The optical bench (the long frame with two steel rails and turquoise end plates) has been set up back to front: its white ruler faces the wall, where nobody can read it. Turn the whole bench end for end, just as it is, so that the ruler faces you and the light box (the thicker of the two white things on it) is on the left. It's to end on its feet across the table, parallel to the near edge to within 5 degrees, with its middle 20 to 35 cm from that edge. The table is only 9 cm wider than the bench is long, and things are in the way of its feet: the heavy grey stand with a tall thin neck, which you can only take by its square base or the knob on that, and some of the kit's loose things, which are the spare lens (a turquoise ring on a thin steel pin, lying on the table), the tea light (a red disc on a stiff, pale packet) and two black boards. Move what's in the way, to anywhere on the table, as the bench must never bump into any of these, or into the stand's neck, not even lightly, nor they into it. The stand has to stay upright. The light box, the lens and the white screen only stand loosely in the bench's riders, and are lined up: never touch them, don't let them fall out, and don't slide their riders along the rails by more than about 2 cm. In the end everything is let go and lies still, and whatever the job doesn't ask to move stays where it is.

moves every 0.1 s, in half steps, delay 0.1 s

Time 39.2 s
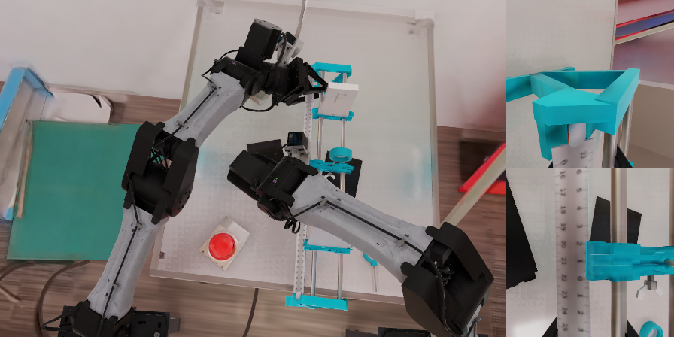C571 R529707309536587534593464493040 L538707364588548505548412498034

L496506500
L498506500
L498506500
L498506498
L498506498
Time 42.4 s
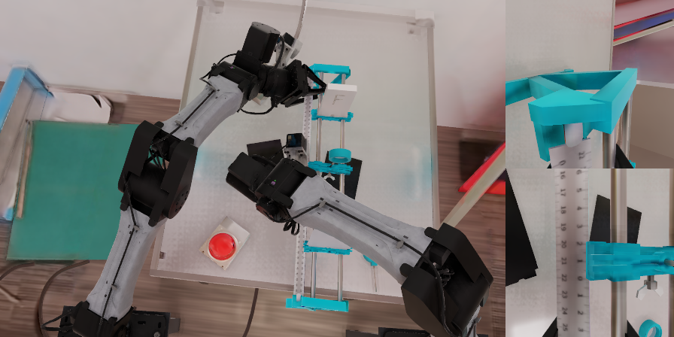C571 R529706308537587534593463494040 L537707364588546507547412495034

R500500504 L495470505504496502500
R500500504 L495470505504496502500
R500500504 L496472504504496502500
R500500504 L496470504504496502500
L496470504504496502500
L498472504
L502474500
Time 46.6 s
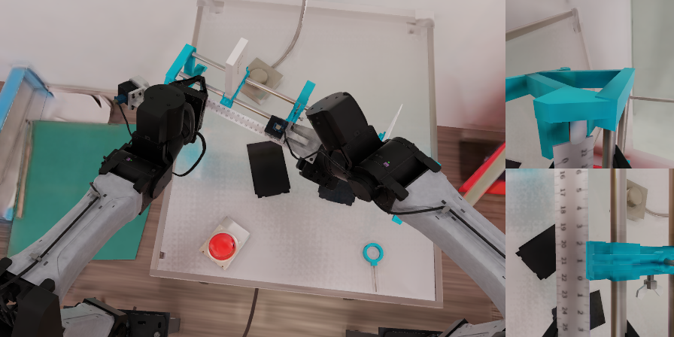C571 R526681322472585545537467587040 L475677347518545588521411541032

R464508518525410525490 L507504459515434474500
R456516517525422525490 L516514468515446476500
R450522520525430527490 L522522477515456476500
R440528519523444527490 L520534496516468478500
R432532518521452528490 L519540508516476478500
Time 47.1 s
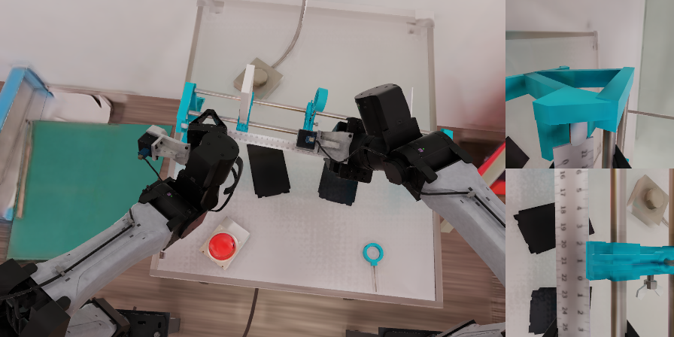C571 R536690324463585536515467593040 L481686336499544590510411544032

R420530519522458530490 L512536517516482480500
R414528520522462532490 L509532521514486484500
R408526519520462534490 L503528522514488486500
R408524519520462534490 L503526522514488486500
R407518517520462534490 L501524522513488486500
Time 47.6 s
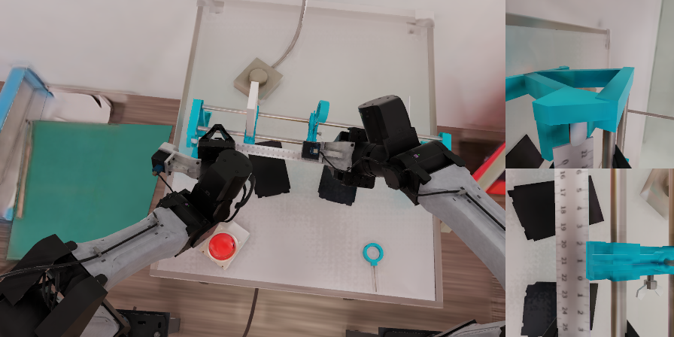C571 R537699324464586536513466593040 L482697335498544590507410544032

R407516515518464534490 L501522522513488488500
R409514513518464534490 L500518520511488489500
R409512511516464534490 L500520518511488489500
R410514505512464533490 L498514516509488491500
R413516498508464531490 L498510514509488491500
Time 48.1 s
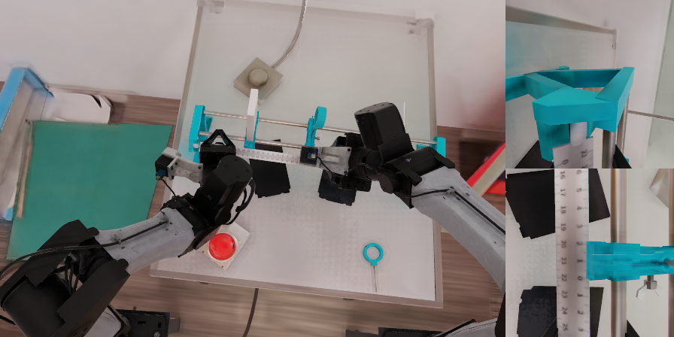C571 R538705324464586536512466593040 L482703335498544590507411544032

R418520489503464530490 L498506514507490493500
R423528481500466530490 L498504514507490493500
R430544470493466527504 L495510513505490495500
R435558459487468524500 L495514513505490495500
R435546459487468524534 L491504509505490495536
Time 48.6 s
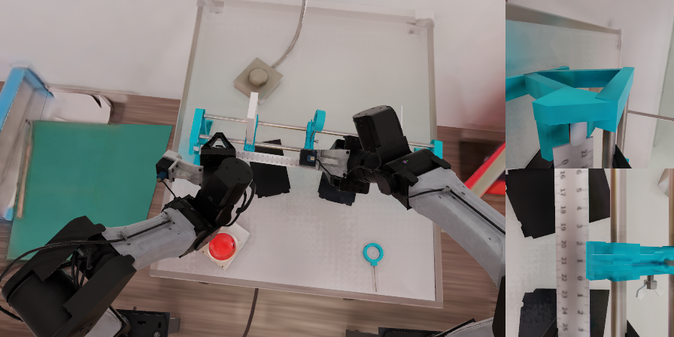C571 R537708323464587534513468594041 L482705334498546589508412546032

R435532457487468524533 L487492508507490495536
R430518456489468525520 L484482504507490495520
R430512452487468526500 L482478498507488495500
R429506448487468526500 L483480492505488495500
R429498444485468526500 L482490486504488498500
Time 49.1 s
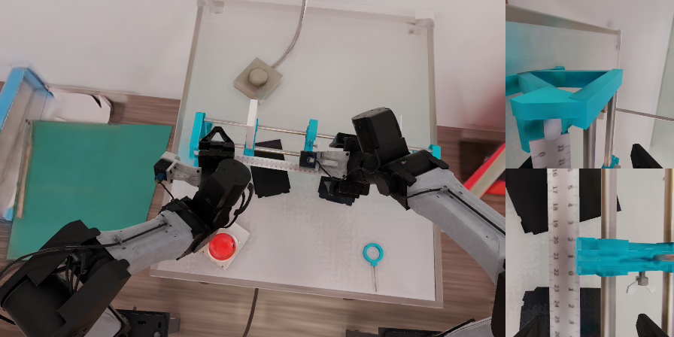C571 R538708323465587534512468594073 L481703333498545589505411545067

R429488440485468526500 L481490474502490502500
R430482436483468524500 L484486466500492502500
R427466426483470524500 L486476451498504504500
R426456416481470524500 L487470441497514506500
R425444406481470524500 L484454431499534508500
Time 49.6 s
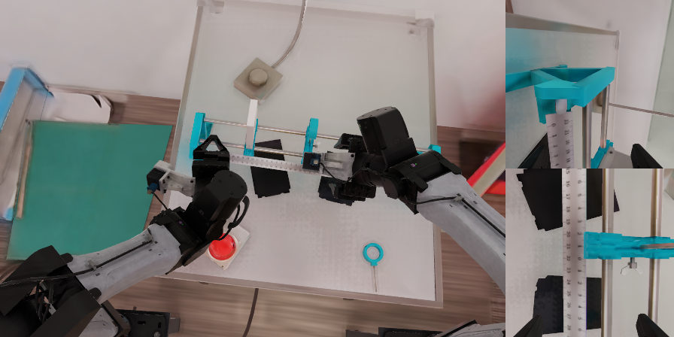C571 R539699318466588534512468594073 L479697325501545589506411545067

R426436400479472525500 L485446427497552512500
R430436399480474522500 L475442439498556514500
R432440401480476520500 L470440451498556514500
R437454413482478518500 L464456472494542517500
R441466426482480516500 L470474483492532517500
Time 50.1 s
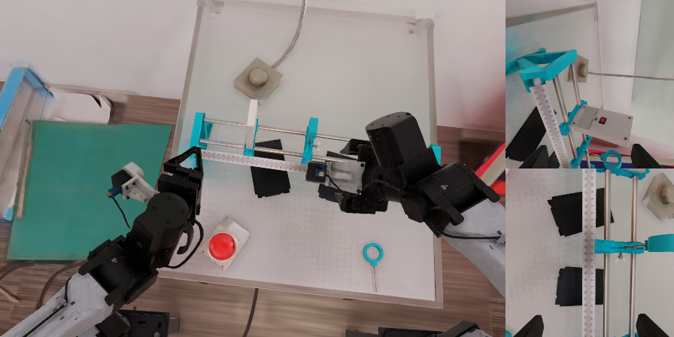C571 R538680308466586538512464593073 L471679313527540588517409537067

R441482441484478518500 L481480496491518513500
R438492451486478518500 L487470508497508508500
R433508458484474520500 L497478510500504504500
R427516462482472522500 L499484512
R424520467482470522500 L502484514
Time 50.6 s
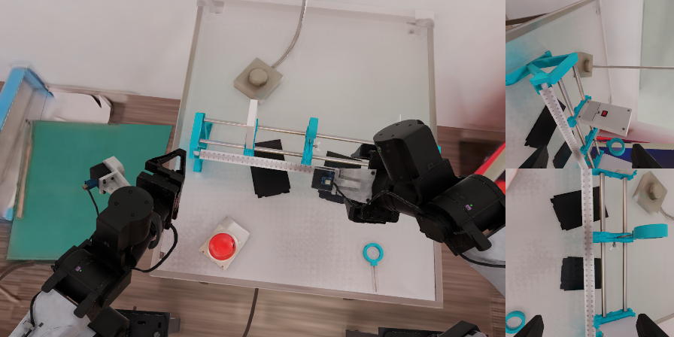C571 R540674304471586541515462591073 L468678311531546583525412540067

R422520467483470524500 L502482516
R420520469483470524500 L502482518
R420520469483470524500 L502480518
R424520473483472524500 L502480516506496499500
R437518475483476524500 L500478514506498497500
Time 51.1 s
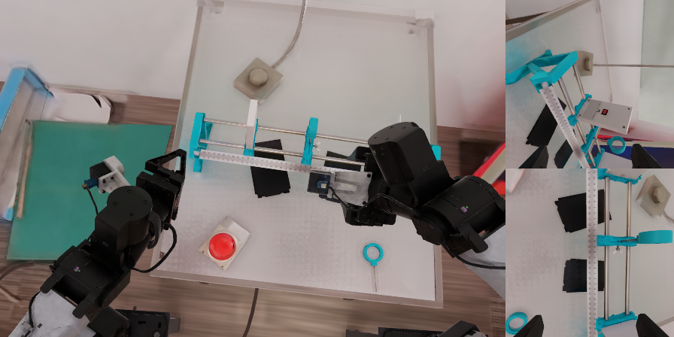C571 R537675303468587539512463592073 L468676312531545584525411539067

R449512476484478522500 L499488510
R461508474486482520500 L499494506
R469506473488484516500 L502496502
R477506477487488512500
R482504480491490509500
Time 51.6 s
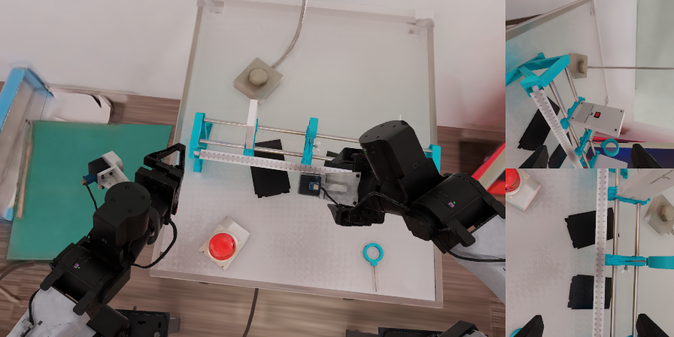C571 R532676302460586533508467594073 L468675313531544584524411538067

R488502485493494507500
R495500489495496505500
R497498494
hold
hold
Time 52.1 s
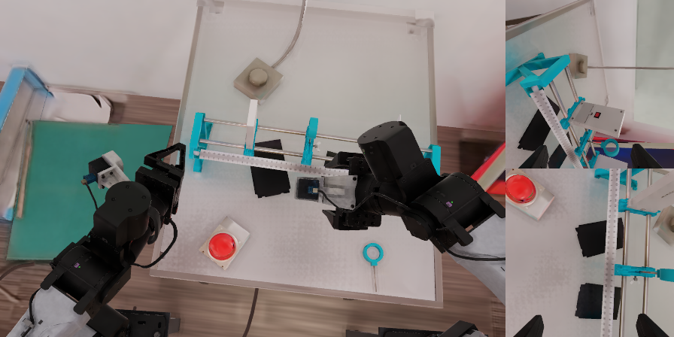C571 R530676300456585529506471595073 L468675313531544584524411538067

R504500502
R504500502
R504500502
hold
hold
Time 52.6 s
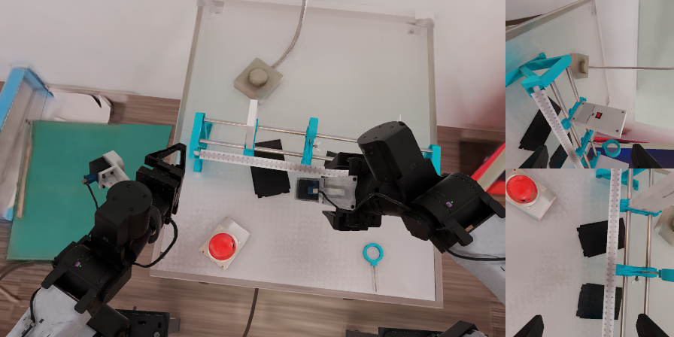C571 R530677300456585529506471596073 L468676313530545584525411538067

hold
hold
hold
hold
hold
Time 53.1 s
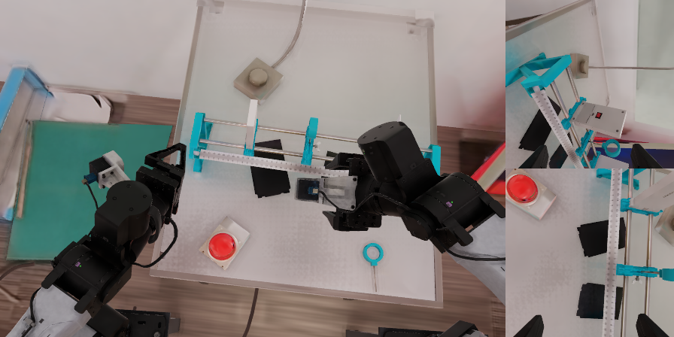C571 R530677300456585529506471596073 L468676313530545584525411538067

hold
hold
hold
hold
hold
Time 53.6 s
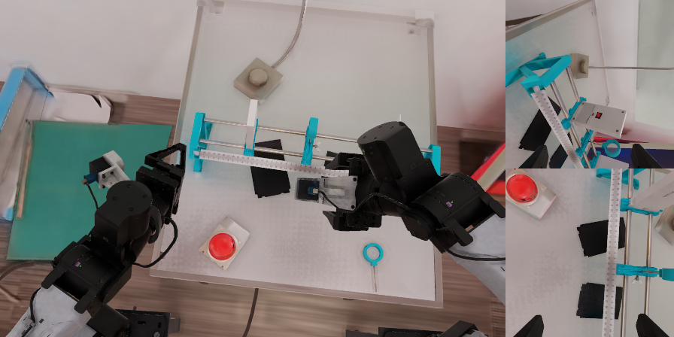C571 R530677300456585529506471596073 L468676313530545584525411538067

done
